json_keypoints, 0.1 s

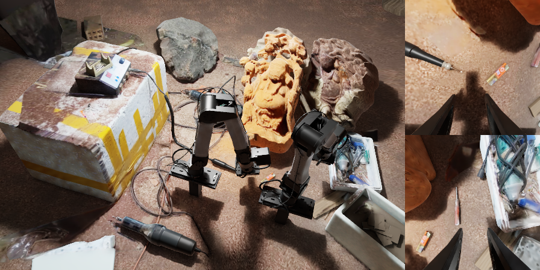R 271 -291 139, 44 -2 -90, -3 -100 1, 42. L 131 -10 82, 36 -8 -93, 30 -94 19, 51. Camera -767 -130 1309, 63 24 -74, 35 -94 0
{"right": {"points": [218.7, -287.9, 246.4, 272.1, -259.5, 138.2, 270.2, -321.6, 138.9]}, "left": {"points": [87.2, -1.4, 193.8, 141.2, -43.9, 89.2, 120.2, 22.9, 75.5]}}

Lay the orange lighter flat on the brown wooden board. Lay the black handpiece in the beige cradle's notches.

{"right": {"points": [208.0, -253.6, 237.6, 259.4, -222.4, 128.1, 251.9, -292.0, 127.1]}, "left": {"points": [88.8, 20.9, 197.5, 149.2, -9.6, 92.0, 114.1, 52.4, 78.8]}}
